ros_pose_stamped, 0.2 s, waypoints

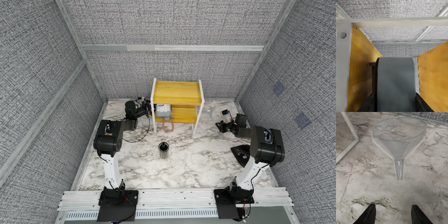R 448 -328 70, 74 32 -60, 40 -92 -1, 45. L 500 116 207, 53 -85 -1, -1 -1 100, 46. Camera -135 58 882, 65 -2 -76, -1 -100 1
right_pose: {position: {x: 0.4484, y: -0.3283, z: 0.0702}, orientation: {x: -0.875, y: -0.179, z: -0.440, w: 0.094}}
right_gripper: {position: 0.0448}
left_pose: {position: {x: 0.5001, y: 0.1160, z: 0.2074}, orientation: {x: 0.684, y: 0.192, z: 0.198, w: 0.675}}
left_gripper: {position: 0.0455}

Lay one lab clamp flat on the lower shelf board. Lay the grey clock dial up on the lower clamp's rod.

right_pose: {position: {x: 0.4627, y: -0.3313, z: 0.0805}, orientation: {x: -0.858, y: -0.193, z: -0.463, w: 0.108}}
right_gripper: {position: 0.0451}
left_gripper: {position: 0.0000}
